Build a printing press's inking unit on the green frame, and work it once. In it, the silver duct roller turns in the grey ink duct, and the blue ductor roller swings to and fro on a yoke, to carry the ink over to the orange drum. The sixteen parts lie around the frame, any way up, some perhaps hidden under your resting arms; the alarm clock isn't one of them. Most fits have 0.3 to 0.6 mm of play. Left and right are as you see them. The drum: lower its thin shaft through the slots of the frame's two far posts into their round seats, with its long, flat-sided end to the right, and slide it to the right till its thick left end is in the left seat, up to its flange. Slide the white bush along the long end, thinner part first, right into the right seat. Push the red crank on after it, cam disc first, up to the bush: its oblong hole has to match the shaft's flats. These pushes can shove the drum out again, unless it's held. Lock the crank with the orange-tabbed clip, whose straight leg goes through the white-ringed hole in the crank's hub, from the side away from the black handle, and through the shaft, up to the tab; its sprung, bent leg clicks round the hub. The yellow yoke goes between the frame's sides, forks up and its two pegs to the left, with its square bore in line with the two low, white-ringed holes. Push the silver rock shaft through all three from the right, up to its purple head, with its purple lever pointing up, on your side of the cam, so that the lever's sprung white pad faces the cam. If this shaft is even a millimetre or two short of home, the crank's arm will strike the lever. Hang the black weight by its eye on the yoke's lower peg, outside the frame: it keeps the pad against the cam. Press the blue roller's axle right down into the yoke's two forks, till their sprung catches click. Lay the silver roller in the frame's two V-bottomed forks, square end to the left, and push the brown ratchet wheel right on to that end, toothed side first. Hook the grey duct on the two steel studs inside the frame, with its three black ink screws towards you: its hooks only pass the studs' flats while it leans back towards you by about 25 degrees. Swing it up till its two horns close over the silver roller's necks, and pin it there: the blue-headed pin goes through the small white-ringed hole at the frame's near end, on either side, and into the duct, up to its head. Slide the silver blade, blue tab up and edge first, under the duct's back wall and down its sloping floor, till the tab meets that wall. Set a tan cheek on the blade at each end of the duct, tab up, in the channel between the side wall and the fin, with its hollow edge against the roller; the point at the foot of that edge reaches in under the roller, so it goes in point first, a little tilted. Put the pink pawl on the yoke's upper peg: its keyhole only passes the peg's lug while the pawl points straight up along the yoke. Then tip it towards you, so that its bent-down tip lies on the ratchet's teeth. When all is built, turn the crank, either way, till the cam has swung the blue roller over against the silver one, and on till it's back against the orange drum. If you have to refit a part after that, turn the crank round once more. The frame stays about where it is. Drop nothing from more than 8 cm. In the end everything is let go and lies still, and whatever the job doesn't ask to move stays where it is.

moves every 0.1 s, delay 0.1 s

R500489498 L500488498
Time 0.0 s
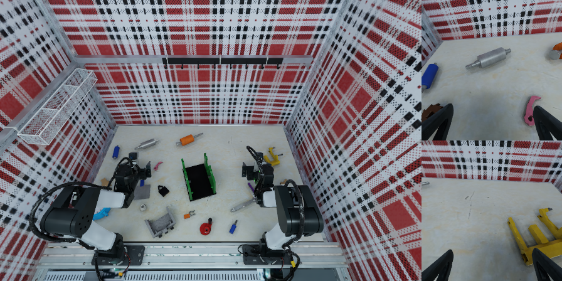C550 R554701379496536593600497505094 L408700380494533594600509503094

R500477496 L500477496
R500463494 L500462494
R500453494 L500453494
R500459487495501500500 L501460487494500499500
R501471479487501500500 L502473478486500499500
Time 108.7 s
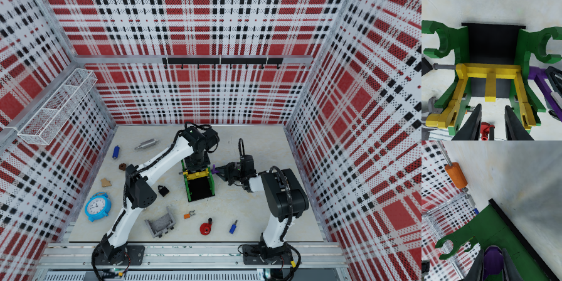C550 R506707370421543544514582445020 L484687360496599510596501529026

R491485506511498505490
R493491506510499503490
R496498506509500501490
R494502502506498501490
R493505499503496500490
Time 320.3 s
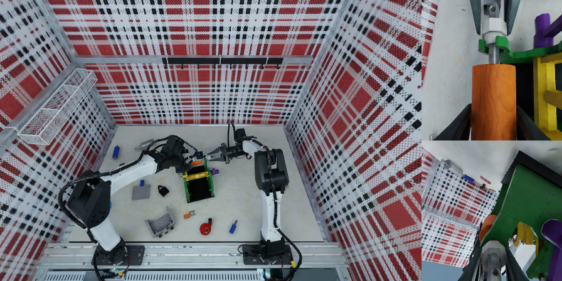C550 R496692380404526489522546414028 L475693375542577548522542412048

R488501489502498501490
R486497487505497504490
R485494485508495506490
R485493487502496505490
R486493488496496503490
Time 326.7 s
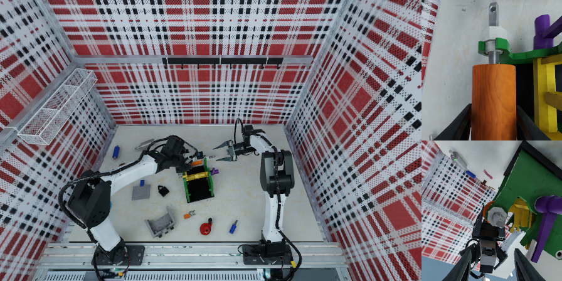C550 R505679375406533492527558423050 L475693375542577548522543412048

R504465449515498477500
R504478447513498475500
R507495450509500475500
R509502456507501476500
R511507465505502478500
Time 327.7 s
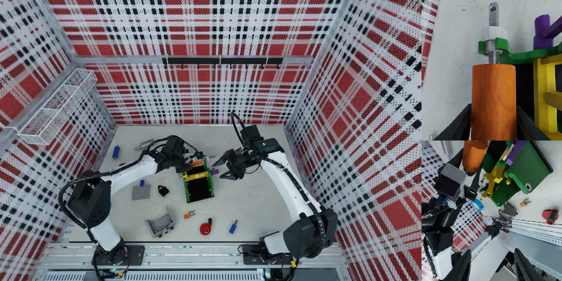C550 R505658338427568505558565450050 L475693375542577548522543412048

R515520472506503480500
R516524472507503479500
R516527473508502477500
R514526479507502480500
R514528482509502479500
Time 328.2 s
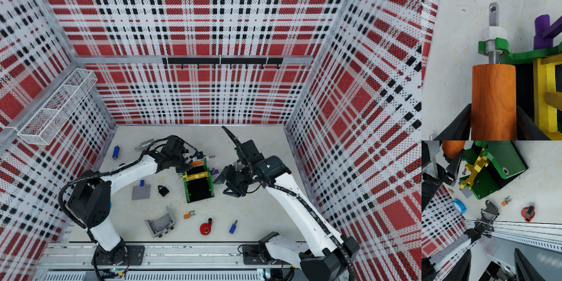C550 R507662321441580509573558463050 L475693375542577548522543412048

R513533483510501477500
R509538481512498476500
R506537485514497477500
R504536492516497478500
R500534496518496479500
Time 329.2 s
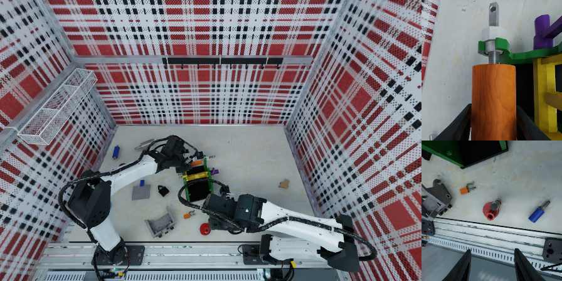C550 R503686298476595520597524506050 L475693375542577548522543412048

R491524497523491488500
R490522496523490489500
R490521495524489491500
R491522501522491493500
R493521507520494495500
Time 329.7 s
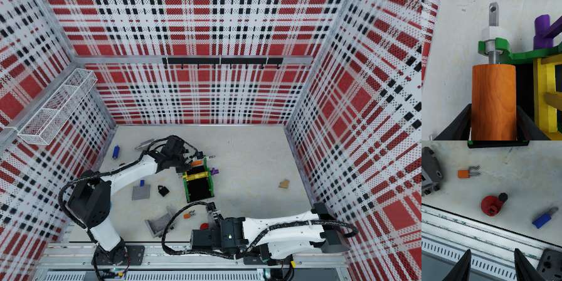C550 R499695289482593532594507532050 L475693375542577548522543412048

R493519512517497497500
R494513512515498498500
R495510514512499499500
R496509516511500499500
R498510517510501499500
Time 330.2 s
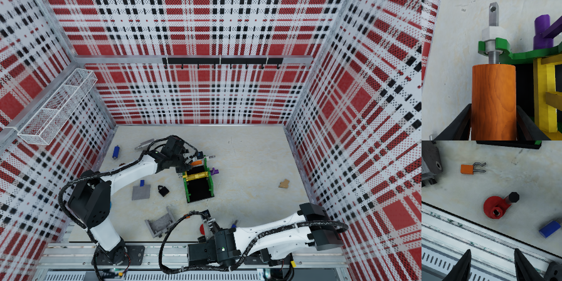C550 R497700289481590538593504537050 L475693375542577548522543412048

R499511517509502498500
R500511518509502498500
R500510519509502498500
R501509518509502498500
R501507516508502498500
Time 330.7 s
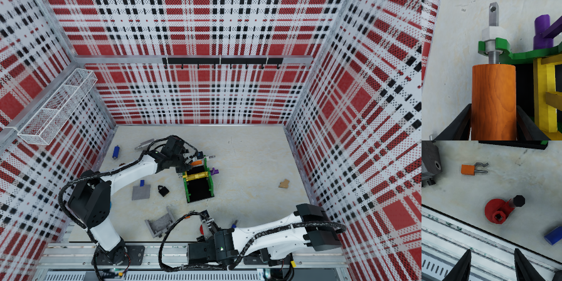C550 R496703291480590539592504538050 L475693375542577548522543412048

R502505515508502498500
R503504514508503498500
R504504514508503497500
R504504514508503497500
R504504514508503497500
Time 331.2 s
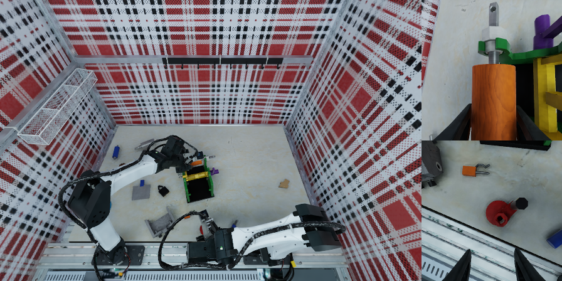C550 R495704291479590539592504539050 L475693375542577548522543412048

R504503514508503497500
R505503514508503497500
R505503514508503497500
R505503514508503497500
R505503514508503497500
R505503514508503497500
R504503512507503497500
R503501509506502498500
R501500506504501499500
R501499504503501500500
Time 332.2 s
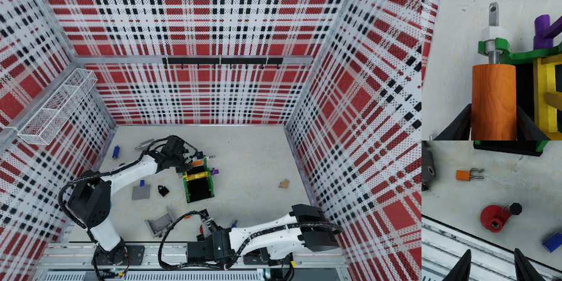C550 R496705293483588544593500537050 L475693375542577548522543412048

R501499504
R501500503
R501500503
R501500503
R501499502
R501499502
R500499502
R501499502
R501499502
R499507509501502500500
R497513514501503500500
R497514514501503500500
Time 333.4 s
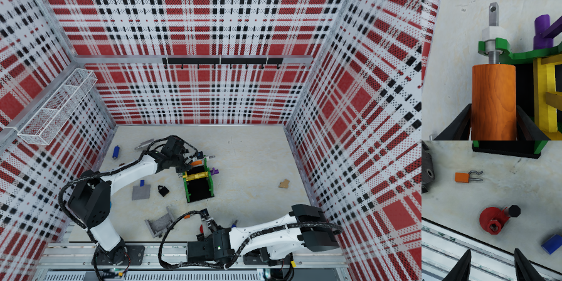C550 R497706296484588545594499535050 L475693375542577548522543412048

R495513511
R493511508
R493511508501500501500
R493510506
R494506504
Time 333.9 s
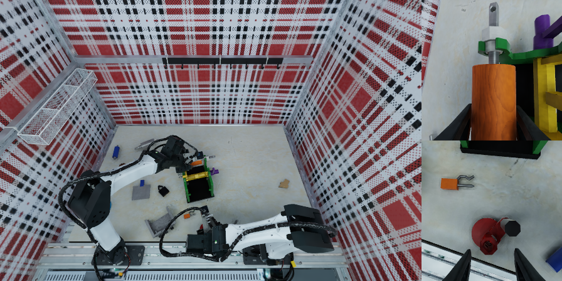C550 R496711300486588546594498533050 L475693375542577548522543412048

R495505504
R496506504
R497508504
R497509504
R497507503
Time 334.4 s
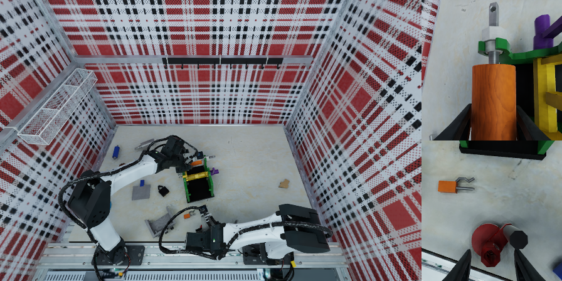C550 R495714301486587546594498533050 L475693375542577548522543412048

R497504502
R497502500
R498501500
hold
hold
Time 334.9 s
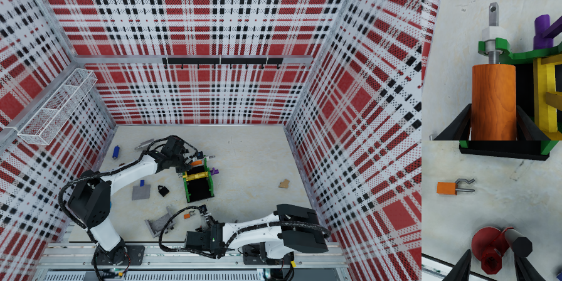C550 R494715302485587547594499533050 L475693375542577548522543412048

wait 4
R500501499499500500460
R500501499499500500460
R500501499499500500468
R501501499499500500479
R501501499499500500479
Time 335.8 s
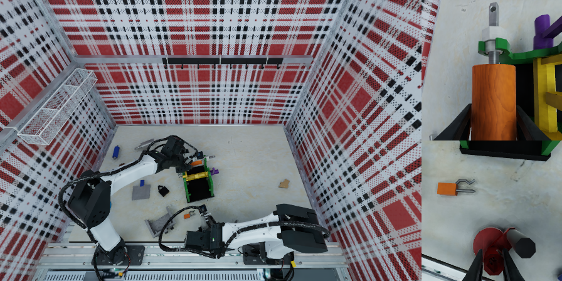C550 R494715302485587547594499533022 L475693375542577548522543412048

R501501499499500500479
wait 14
R501488499
R501475499
R503456507497502504490
R502439517496504510490
R504428529494507516490
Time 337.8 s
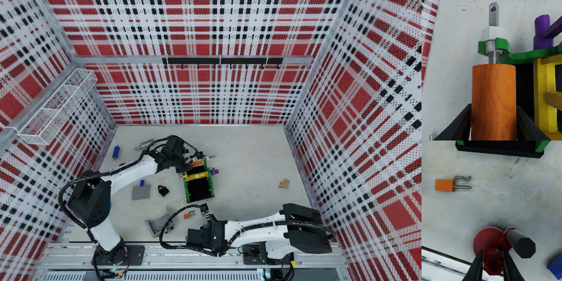C550 R496708303484590542595503531022 L475693375542577548522543412048

R508427533492507518490
R511433534490506518490
R511437532489504518490
R508448530488502519490
R505456529488501520490
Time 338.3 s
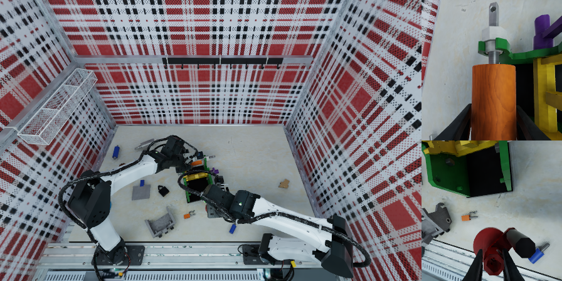C550 R503684319469589533595529510022 L475693375542577548522543412048

R504463528489501521490
R502465529489501522490
R499466531490501523490
R499468533490502524490
R499470533491502525490
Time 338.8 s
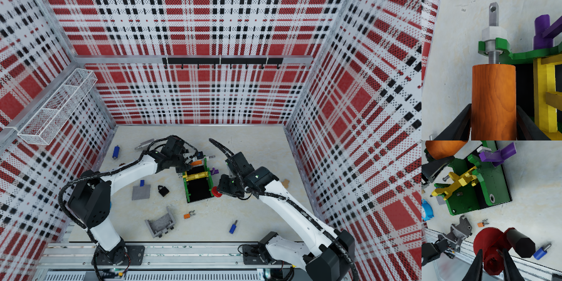C550 R510677332451585521585551489022 L475693375542577548522543412048

R499470534492502525490
R499471535493502525490
R499472537493503525490
R501474537493504524490
R502476537493504524490
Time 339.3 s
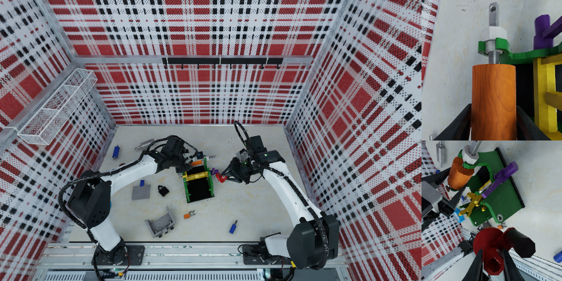C550 R514673346432572514565569468022 L475693375542577548522543412048

R503480537493505523490
R503483538492505523490
R503492539492506523490
R504500540493506523490
R502499532497505518490
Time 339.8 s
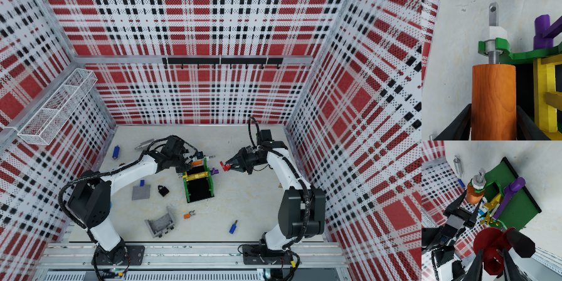C550 R519675359417554512542575449022 L475693375542577548522543412048

R502504531498505517490
R502507529498504516490
R503511530497504516490
R502507524498503512490
R498503520500502509490
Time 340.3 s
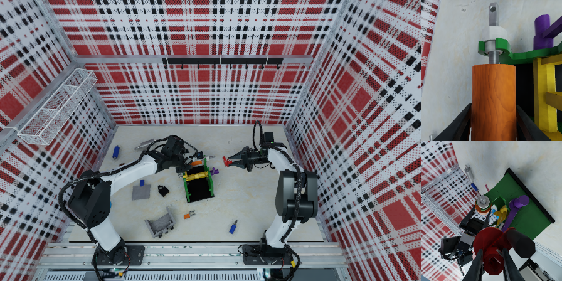C550 R521683368410541514524575438022 L475693375542577548522543412048

R496499519502502508490
R496501519502501507490
R496504517500501507490
R497503515501501506490
R497499512502501505490
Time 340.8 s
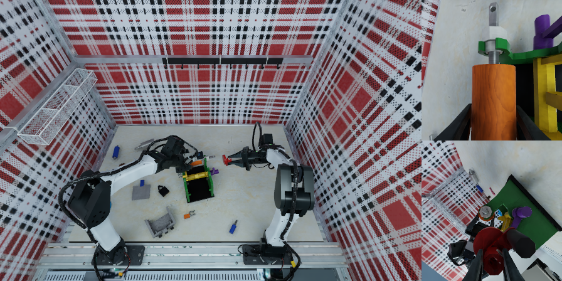C550 R521686373408535516518575436022 L475693375542577548522543412048

R495497511503500503490
R494497512503499503490
R492499512503499502490
R491499512503499502490
R492496510504499502490
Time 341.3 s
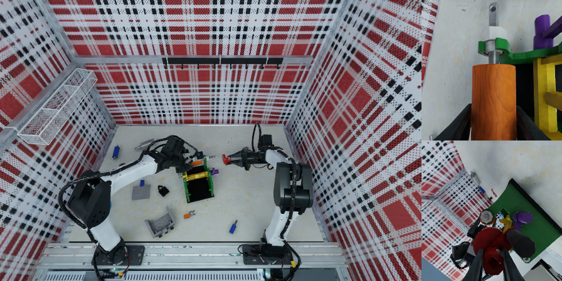C550 R521687375408534517515574435022 L475693375542577548522543412048

R492495508504499501490
R492496506503498501490
R493496505503498501490
R493496504503498501490
R493496505503498501490
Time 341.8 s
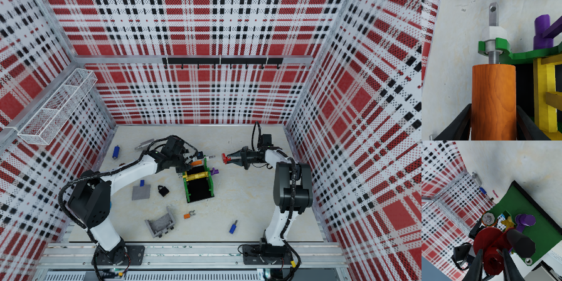C550 R520687376408534518514575435022 L475693375542577548522543412048

R494496505503498501490
R493496504503498501490
R493496504503498501490
R494496504503498501490
R494496504503498501490
R493496504503498501490
R493496504503498501490
R493496504503498501490
R494496504503498501490
R494496504503498501490
R494497504503498501490
R495497504503499501490
R496497504
R496497504
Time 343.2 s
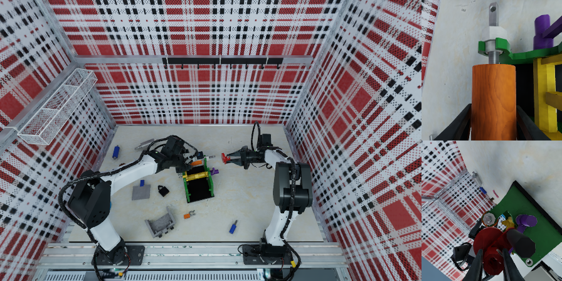C550 R520687376407533518515576436022 L475693375542577548522543412048

R496496503
R496496503
R496497503
R496497503
R496497503
R493495504502497501490
R491493506503496501490
R492493506503497501490
R495492505504498501490
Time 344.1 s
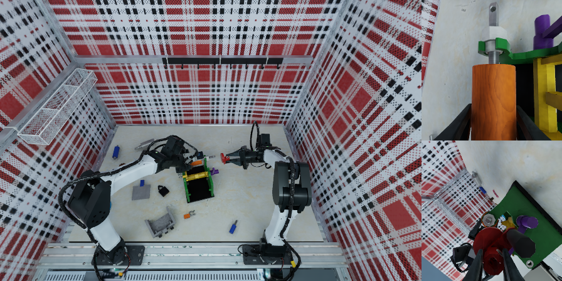C550 R518687377407533517515575436022 L475693375542577548522543412048

R497492504503499501490
R498492504503499501490
R498492504503499501490
R498492504503499501490
R498492504503499501490
R498492504503499501490
R498493504503499500490
R498494503
R498497501
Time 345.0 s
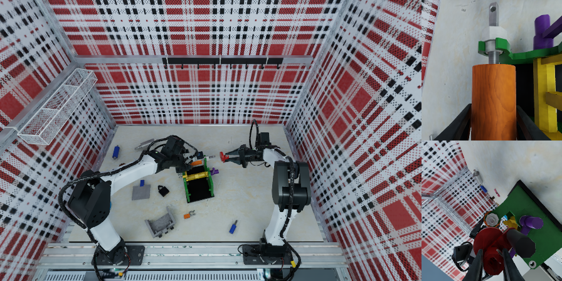C550 R518686378407532517515577438022 L475693375542577548522543412048

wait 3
R499502503
R498504505500500501490
R497507508
R496509509
R496509510500501501490
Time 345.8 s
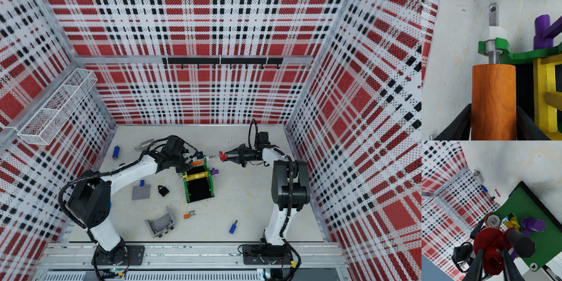C550 R517687379407532516515577438022 L475693375542577548522543412048

R496507511
R497506511502502501490
R497507511
R497508511
R497511510500502501490
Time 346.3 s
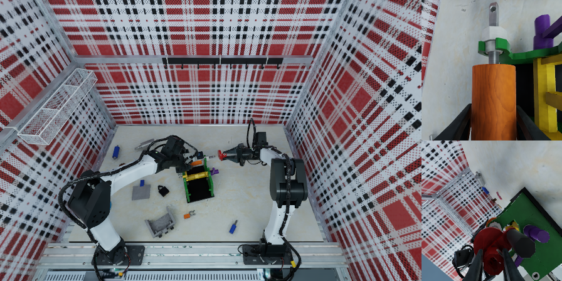C550 R515689382406530518514578439022 L475693375542577548522543412048

R496511509
R496510508
R495508505
R495508503
R495508501
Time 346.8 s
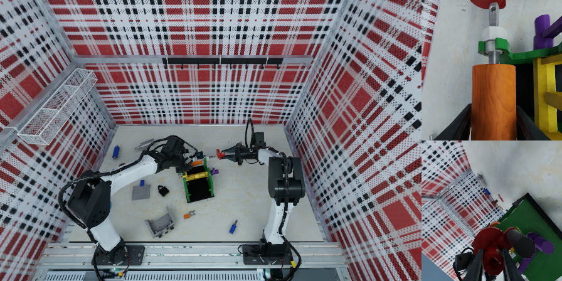C550 R513690385406529518512579439022 L475693375542577548522543412048

R495508500
R496510499498502499490
R496509499498502499490
R498509500498502499490
R500508500499502498490
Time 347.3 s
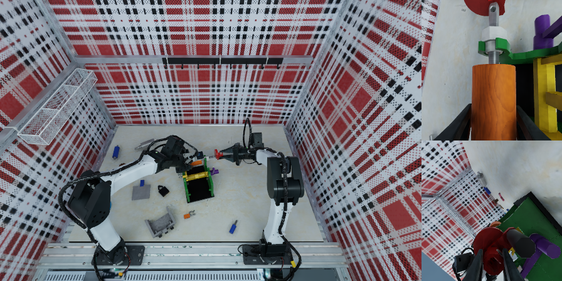C550 R511690384405528517512578439022 L475693375542577548522543412048

R501508501499502498490
R502508500499502498490
R502508500499502498490
R502508500499503498490
R502508500499503498490
R502508500499502498490
R502507501500502498490
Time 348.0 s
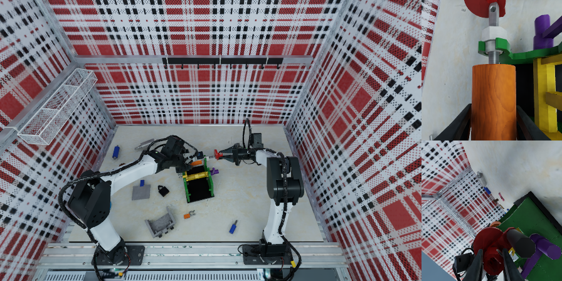C550 R511691384405527517511578438022 L475693375542577548522543412048

R502506501500502498490
R502506501500502498490
R502506501500502498490
R502506501500502498490
R502506501500502498490
R502506501500502498490
R501505501
R501503502
R501502501
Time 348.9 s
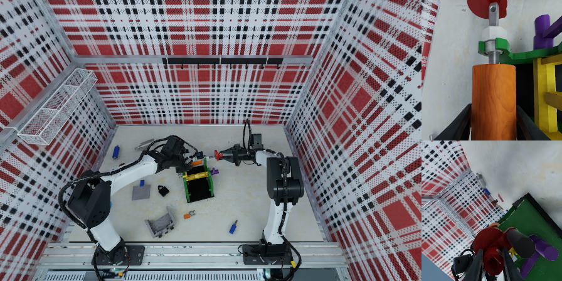C550 R511692384406528518512578438022 L475693375542577548522543412048

R501502501
R501502501
R501502501
R501502501
R501502501
hold
R500502500
hold
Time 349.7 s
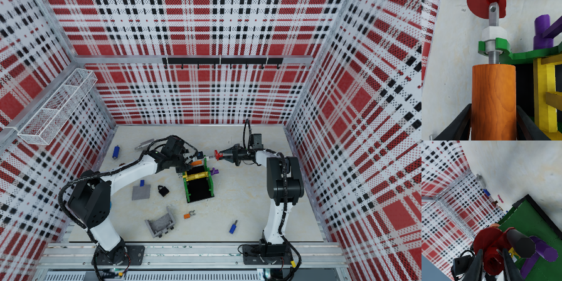C550 R511692384406529519512578439022 L475693375542577548522543412048

hold
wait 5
R499500500500500499490
R499501500500499498490
R498501500
R498500500501498497490
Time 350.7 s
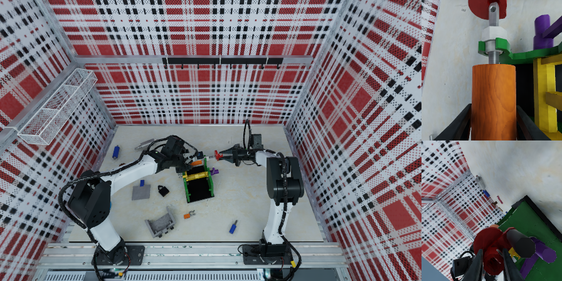C550 R511693384407530519512577438022 L475693375542577548522543412048

R498499502502498498490
R499498503502498498490
R500498503
R500499502
R500499502
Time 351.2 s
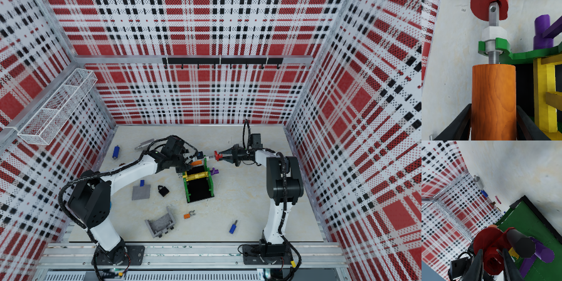C550 R511693384407532518514577438022 L475693375542577548522543412048

R500498502
R500498502
R500498503
R500498503
R500498503
R500498503
R500497503
R500497503
R500498502
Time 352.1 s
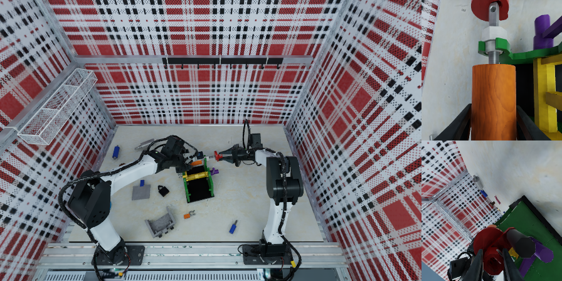C550 R511693384407532518515578439022 L475693375542577548522543412048

R500499501
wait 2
R500499501
R500499501
R500498502
R500499502
R500499501
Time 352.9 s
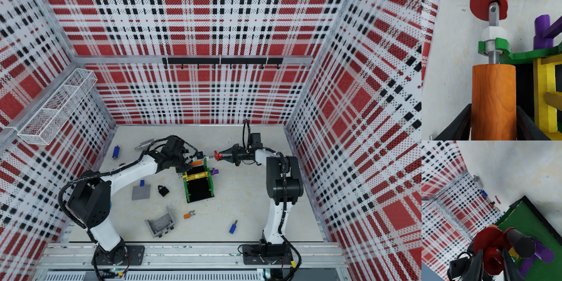C550 R511693384407532517515578439022 L475693375542577548522543412048

hold
R499501500497501499490
R499503500494501498490
R498502499497501499490
R497502498500500501490
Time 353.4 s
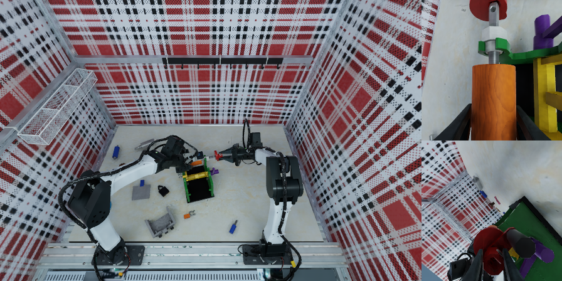C550 R511693385407533517516577438022 L475693375542577548522543412048

R496500497504500502490
R496499496507499504490
R496497496503499503490
R496495497499499501490
R496495497495500499490
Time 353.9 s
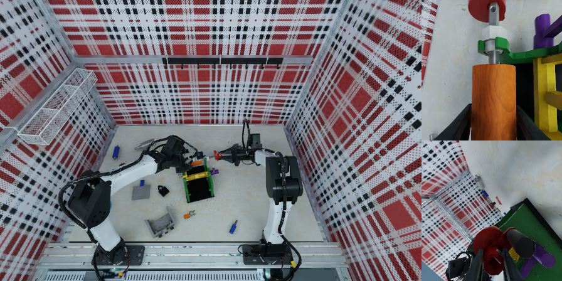C550 R510693385407531518515580441022 L475693375542577548522543412048

R495495498492500498490
R495497498497501499490
R495498499502501500490
R495500498505500501490
R494500497508500501490
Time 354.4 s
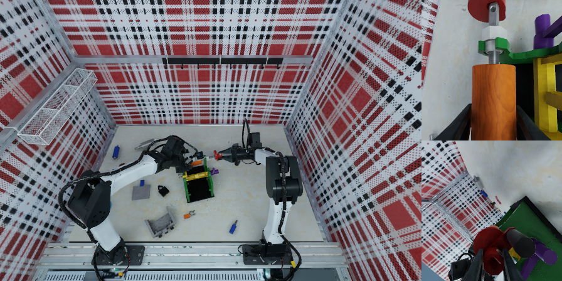C550 R510693385407531518514578439022 L475693375542577548522543412048

R494500497504500500490
R493499496499500499490
R493498497497500498490
R493498497
R493498497
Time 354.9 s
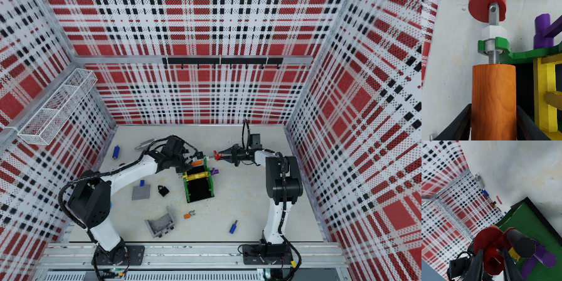C550 R510693385406530518514579440022 L475693375542577548522543412048

R493498497
R493498497
R494498497
R493498497
R494498497
R496499498495500497490
R499500498490500495490
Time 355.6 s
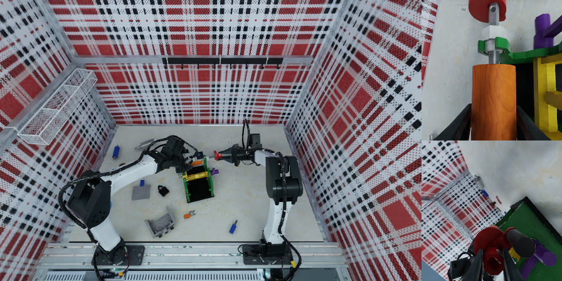C550 R510693384407531518514577438022 L475693375542577548522543412048

R498500497495500497490
R496501495503499500490
R495500494510498503490
R495498494515497505490
R494495496508498503490
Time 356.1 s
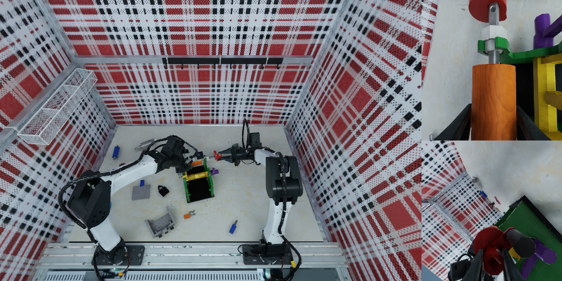C550 R510693384407532519515579440022 L475693375542577548522543412048

R494493496499498501490
R495494497491499499490
R496495499488500497490
R500498500495501499490
R502499501504501501490
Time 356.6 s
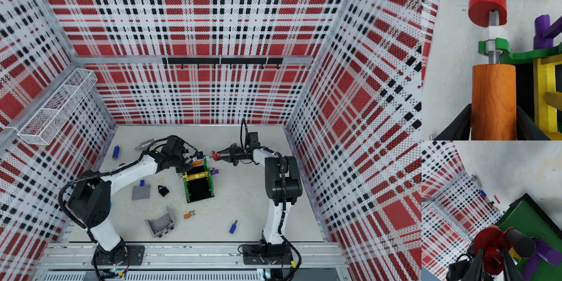C550 R508693384408535516517574435022 L475693375542577548522543412048

R501500501511500503490
R501500500514500504490
R501499499506501502490
R501498499497501499490
R502499499495502498490
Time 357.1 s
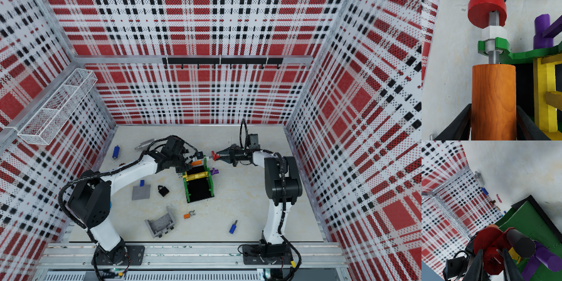C550 R507693384406530517515580442022 L475693375542577548522543412048

R502499499495502498490
R503499499
R503499500
R503499500
R503499500
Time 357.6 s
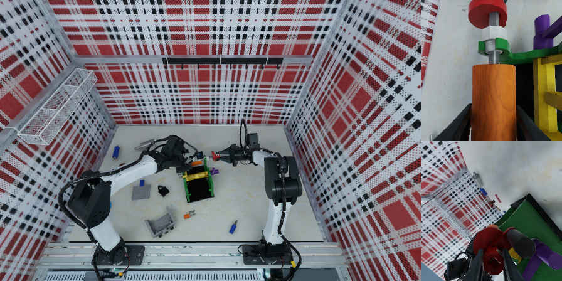C550 R507693383406531516516578440022 L475693375542577548522543412048

R503499500
R503499500
R503499500
R503499500
R503499500
R503499500
R503499500
R502499500
R502499500
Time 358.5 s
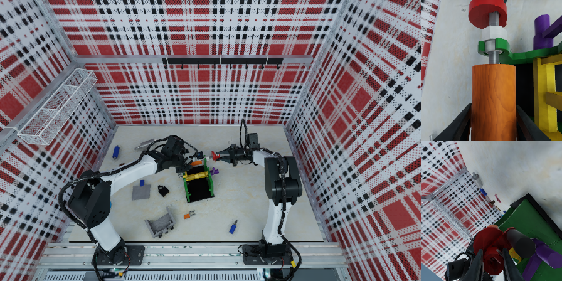C550 R507693383407532517516578439022 L475693375542577548522543412048

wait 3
R498499498499499500490
R494499497497499500490
R493499497496499500490
R492499496499499501490
R490499495503498502490
